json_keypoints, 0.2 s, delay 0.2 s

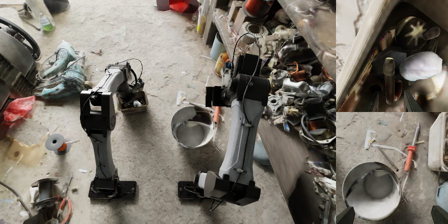R 279 -235 304, 47 2 -88, 0 -100 -2, 92. L 420 166 48, 0 -1 -100, -69 -72 1, 31. Camera -93 -34 858, 49 -1 -87, 1 -100 2
{"right": {"points": [222.6, -237.7, 410.3, 278.7, -179.4, 305.4, 278.3, -291.5, 302.8]}, "left": {"points": [419.1, 167.6, 168.4, 401.8, 147.2, 48.6, 437.4, 184.3, 48.2]}}

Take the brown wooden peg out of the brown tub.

{"right": {"points": [222.6, -237.7, 410.4, 278.8, -179.4, 305.5, 278.4, -291.5, 302.9]}, "left": {"points": [419.2, 170.0, 156.7, 400.7, 146.8, 37.6, 436.8, 183.3, 36.0]}}
